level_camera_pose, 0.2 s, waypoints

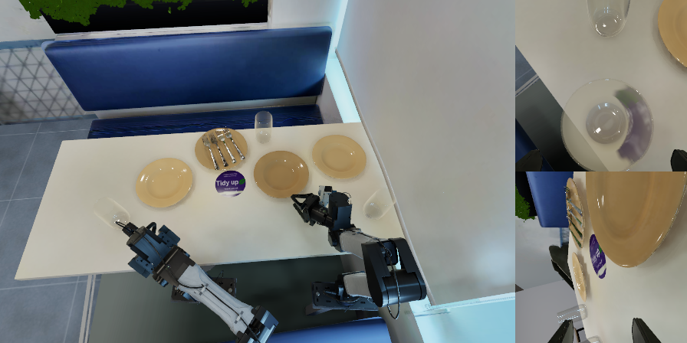R 133 908 408, -69 39 61, 28 92 -28, 44. L -330 847 227, -54 75 38, 58 1 82, 92. Camera 1003, 0 86 51, 100 0 0
R533727352431539561528592472044 L418712307446575538558501582092

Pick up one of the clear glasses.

L414720310448577537558500582092
